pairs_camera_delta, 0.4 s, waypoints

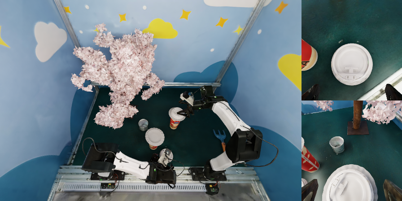R 189 45 800, -83 16 53, 27 -72 64, 91. L 81 372 767, 35 0 94, 84 44 -31, 91. Camera 888, 1 -64 -77

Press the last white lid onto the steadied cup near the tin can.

R: position x=+2 y=+0 z=-4 rotation rx=+0.8 ry=-0.1 rz=+0.1 grip=+1 | L: position x=+9 y=-14 z=+8 rotation rx=-0.4 ry=-0.2 rz=-1.7 grip=+1
